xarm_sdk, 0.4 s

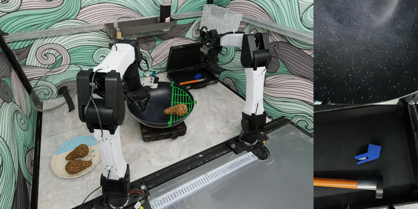R 497 -407 136, 49 -11 -86, -21 -98 1, 36. L 246 131 200, -4 -9 -100, -96 -28 6, 66. Camera -291 292 665, 70 -32 -64, -42 -91 -1
right.set_servo_cartesian([496.5, -406.5, 136.4, 179.6, -30.1, -11.7])
right.set_gripper_position(332)
left.set_servo_cartesian([245.9, 130.6, 199.9, 176.3, -4.1, -73.1])
left.set_gripper_position(606)

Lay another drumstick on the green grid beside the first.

right.set_servo_cartesian([496.6, -406.6, 136.7, 179.6, -30.2, -11.7])
right.set_gripper_position(341)
left.set_servo_cartesian([261.3, 187.5, 194.1, 180.7, -0.8, -51.2])
left.set_gripper_position(600)
